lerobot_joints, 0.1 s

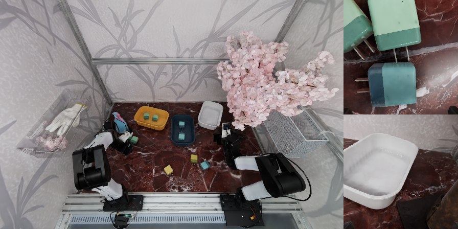R joints 12 86 19 50 17 -7, 378 -278 118, 95 -11 -28, -6 -98 20, 93. L joints 16 92 53 -40 12 42, 297 351 47, 22 -14 -97, -47 -88 2, 90. Camera -113 56 879, 64 0 -77, 0 -100 0
{"right_j1.pos": 11.7, "right_j2.pos": 86.2, "right_j3.pos": 18.5, "right_j4.pos": 50.5, "right_j5.pos": 17.3, "right_j6.pos": -6.7, "right_grip.pos": 100, "left_j1.pos": 15.8, "left_j2.pos": 92.1, "left_j3.pos": 52.6, "left_j4.pos": -40.1, "left_j5.pos": 11.6, "left_j6.pos": 42.4, "left_grip.pos": 97}

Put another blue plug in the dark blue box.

{"right_j1.pos": 11.7, "right_j2.pos": 86.2, "right_j3.pos": 18.5, "right_j4.pos": 50.5, "right_j5.pos": 17.3, "right_j6.pos": -6.7, "right_grip.pos": 100, "left_j1.pos": 15.2, "left_j2.pos": 96.8, "left_j3.pos": 51.4, "left_j4.pos": -29.5, "left_j5.pos": 12.0, "left_j6.pos": 39.0, "left_grip.pos": 97}
